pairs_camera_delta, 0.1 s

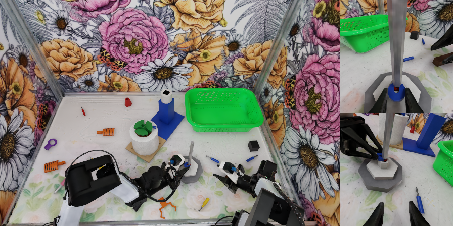R 198 239 849, -75 -19 64, 51 -78 36, 36. L 63 225 870, 78 -31 55, 60 61 -52, 25. Camera 876, 0 -65 -76

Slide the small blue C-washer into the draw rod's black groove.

R: rotation rx=+0.0 ry=+0.0 rz=+0.0 grip=+1 | L: position x=+4 y=-2 z=+0 rotation rx=-0.1 ry=-0.5 rz=+0.1 grip=-25
